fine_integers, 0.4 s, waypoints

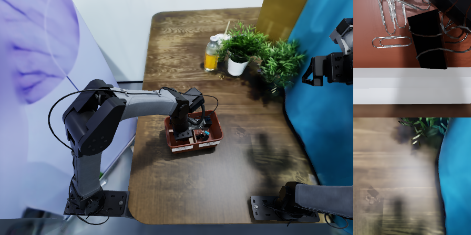R 277 -358 322, 49 0 -87, 0 -100 0, 92. L 260 13 16, 2 -12 -99, -98 -19 0, 32. Camera -73 4 667, 55 5 -84, 3 -100 -4
27677,-35782,32225,30379,15,7933,9220,26044,1271,1570,23588,-19527,1432,3241

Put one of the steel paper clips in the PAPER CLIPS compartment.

27684,-35782,32239,30376,18,7944,9220,26141,1482,1171,23674,-19601,1292,2163
